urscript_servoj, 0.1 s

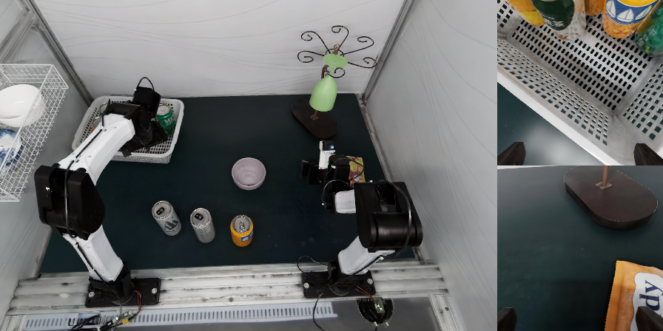R joints -2 91 23 38 -5 2, 383 -296 60, 87 8 -49, 4 -100 -8, 89. L joints -14 105 92 -59 -22 -38, 414 273 158, 37 30 -88, 49 -87 -9, 85. Camera -151 -40 892, 54 -2 -84, -4 -100 0
servoj([-0.0297, 1.5817, 0.4070, 0.6623, -0.0945, 0.0408]) # right
rq_move(0) # right
servoj([-0.2455, 1.8316, 1.6035, -1.0273, -0.3908, -0.6591]) # left
rq_move(10) # left

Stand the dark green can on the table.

servoj([-0.1701, 1.8940, 1.7021, -1.0036, -0.3616, -0.6091]) # left
rq_move(8) # left
